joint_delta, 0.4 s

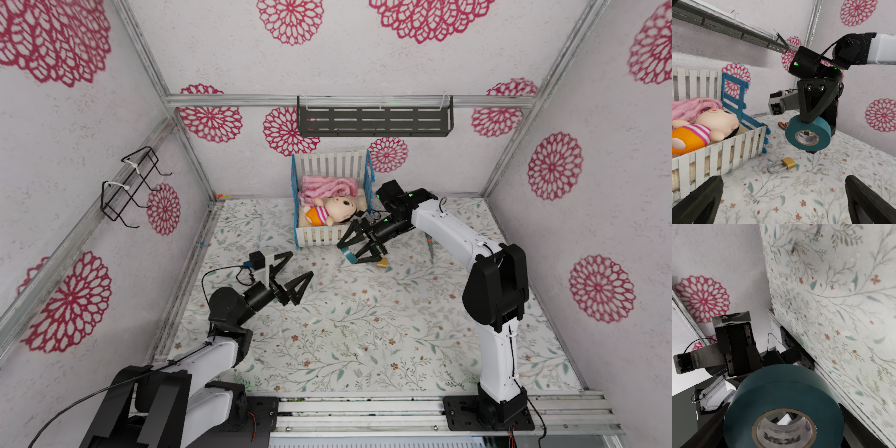R joints 25 125 113 -66 -63 29, 342 25 203, -29 85 -45, -10 -49 -87, 71. L joints -7 71 12 67 41 -18, 292 154 220, 66 -75 9, -75 -63 21, 92. Camera -57 52 804, 64 1 -77, 0 -100 -1

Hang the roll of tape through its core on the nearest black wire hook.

R543491503608400569459 L488515520549528479500
